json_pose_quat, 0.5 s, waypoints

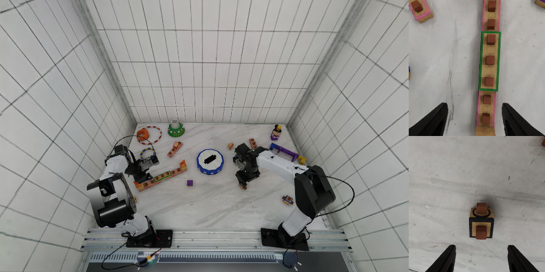R 259 -157 70, 0 1 -100, 49 -87 -1, 55. L 289 355 91, 28 -36 -89, -86 -50 -6, 56. Camera -129 61 893, 65 0 -76, 0 -100 0
{"right": {"position": [0.259, -0.157, 0.070], "rotation": [0.005, -0.968, -0.252, 0.000], "gripper": 0.055}, "left": {"position": [0.289, 0.355, 0.091], "rotation": [0.088, 0.840, -0.490, 0.217], "gripper": 0.056}}

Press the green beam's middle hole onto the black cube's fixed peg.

{"right": {"gripper": 0.056}, "left": {"position": [0.282, 0.336, 0.067], "rotation": [0.133, 0.828, -0.497, 0.224], "gripper": 0.055}}
